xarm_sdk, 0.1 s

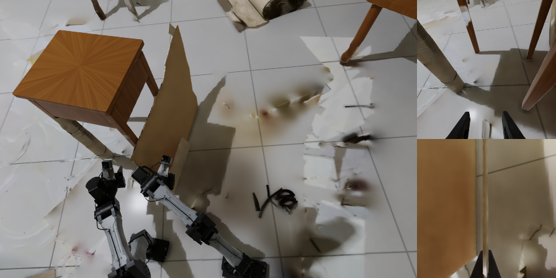R 314 169 181, 57 -6 -82, -7 -100 2, 4. L 281 398 266, 84 30 -44, 27 -95 -14, 39. Camera 24 -176 1267, 42 17 -89, 20 -98 -9
right.set_servo_cartesian([314.4, 168.8, 181.5, 178.3, -34.7, -3.0])
right.set_gripper_position(38)
left.set_servo_cartesian([280.6, 398.0, 265.9, -162.8, -62.4, 0.3])
left.set_gripper_position(348)

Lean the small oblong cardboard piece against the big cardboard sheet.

right.set_servo_cartesian([313.2, 168.3, 159.4, 172.8, -34.1, -0.4])
right.set_gripper_position(0)
left.set_gripper_position(357)
